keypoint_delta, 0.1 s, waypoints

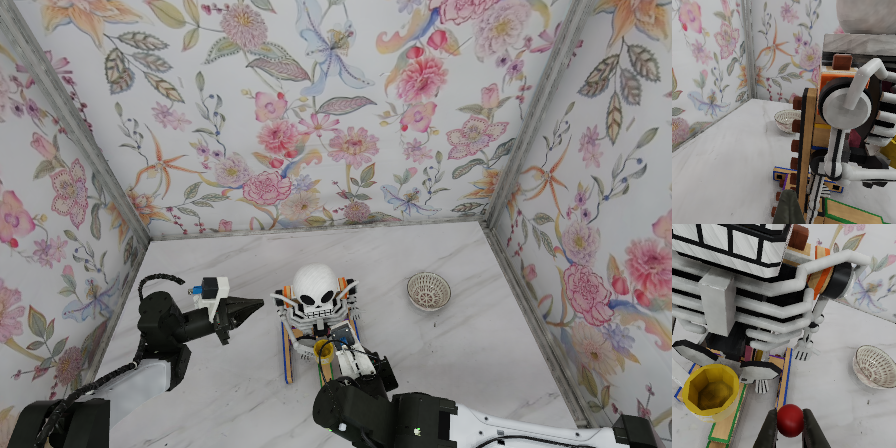R 19 629 285, -16 42 89, 93 -24 28, 16. L -179 641 392, 93 1 36, 36 -2 -93, 0. Camera 866, -2 72 70, 100 2 0

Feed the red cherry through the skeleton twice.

R493493497480474502468486500 L500500499500500501500500501
